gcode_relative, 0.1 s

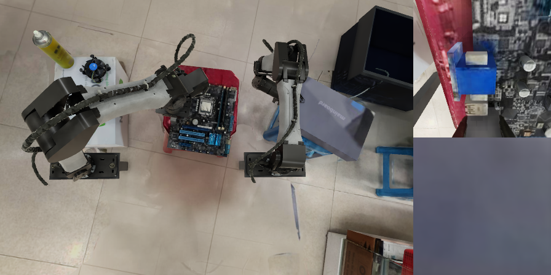R 266 -482 -157, -40 -90 -15, -5 -14 99, 61. L 178 28 20, 0 1 -100, -15 -99 -1, 27. Camera -5 -12 808, 12 -8 -99, -1 -100 8

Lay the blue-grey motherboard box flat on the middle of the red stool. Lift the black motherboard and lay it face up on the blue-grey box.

T1 G91 G1 X-1.3 Y-1.5 Z12.4 A0.0 B0.1 C0.2 S20.4
T2 G91 G1 X7.0 Y11.8 Z9.0 A-0.2 B0.3 C3.1 S0.0
